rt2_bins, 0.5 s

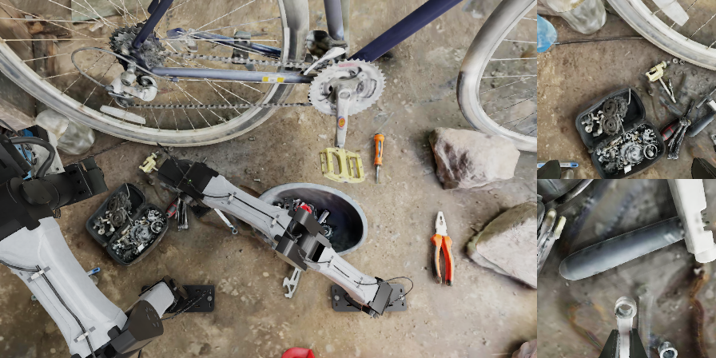R 259 177 55, 8 5 -100, 63 -78 1, 9. L 243 405 306, 46 17 -87, 36 -93 0, 92. Camera 50 19 910, 31 -1 -95, -1 -100 1

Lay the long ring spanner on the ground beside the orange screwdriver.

0 114 112 175 146 132 109 255 128 128 128 128 128 128 0
